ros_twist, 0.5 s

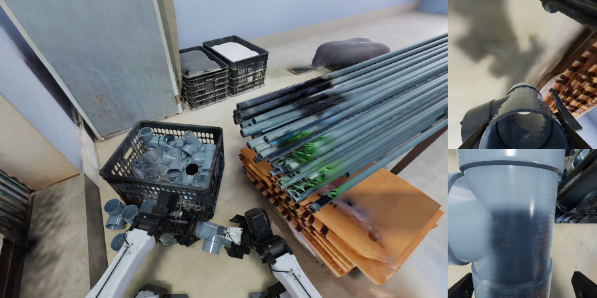R 207 -50 126, 37 61 -70, 93 -26 27, 94. L 215 54 171, 16 -65 -74, 74 -42 53, 67. Camera -49 -46 888, 68 1 -73, -2 -100 -3

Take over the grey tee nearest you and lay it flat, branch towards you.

right_twist: {linear: {x: 0.001, y: -0.002, z: -0.001}, angular: {x: 0.00, y: 0.00, z: 0.00}}
right_gripper: {position: 0.095}
left_twist: {linear: {x: 0.000, y: 0.001, z: -0.001}, angular: {x: -0.01, y: -0.01, z: 0.00}}
left_gripper: {position: 0.054}
